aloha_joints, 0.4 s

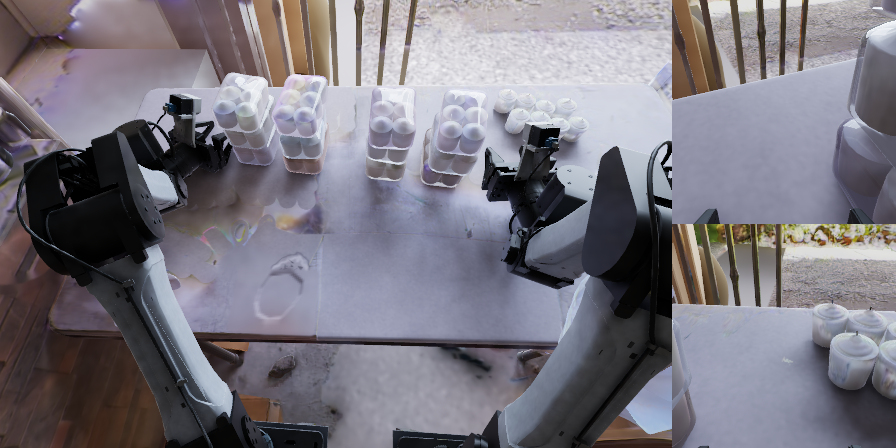R joints -20 128 47 70 -25 -5, 499 -257 50, 98 9 -17, 9 -100 1, 61. L joints 29 144 84 40 51 15, 570 308 22, 89 -41 -22, -41 -91 2, 60. Camera 62 14 560, 47 6 -88, 6 -100 -4
[0.501, 2.518, 1.466, 0.691, 0.891, 0.259, 0.64, -0.349, 2.234, 0.824, 1.222, -0.432, -0.090, 0.64]

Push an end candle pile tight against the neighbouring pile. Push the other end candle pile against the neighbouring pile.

[0.499, 2.595, 1.603, 0.689, 0.885, 0.218, 0.63, -0.335, 2.337, 0.949, 1.176, -0.465, -0.100, 0.64]
